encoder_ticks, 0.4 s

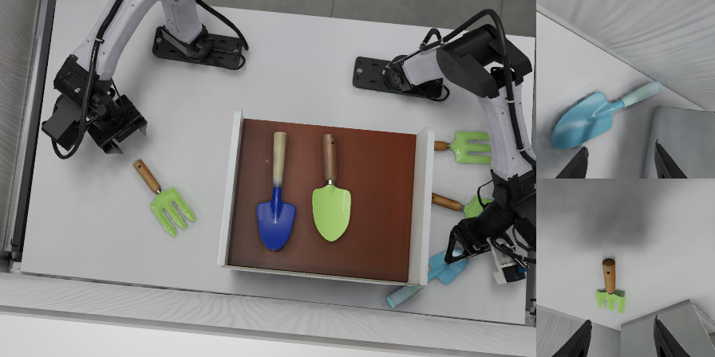R joints -29 86 64 -66 -17 103, 254 -313 123, 18 24 -95, -75 66 3, 55. L joints 38 105 67 -29 40 -1, 381 388 92, 63 -32 -71, 29 -75 59, 56. Camera 484 9 1367, -15 -2 -99, -16 99 0
1712,3031,2781,1295,1854,3221,55,2476,3245,2808,1719,2499,2032,56

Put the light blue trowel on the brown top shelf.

1710,3021,2790,1292,1852,3212,56,2426,3354,2949,1621,2559,2558,56
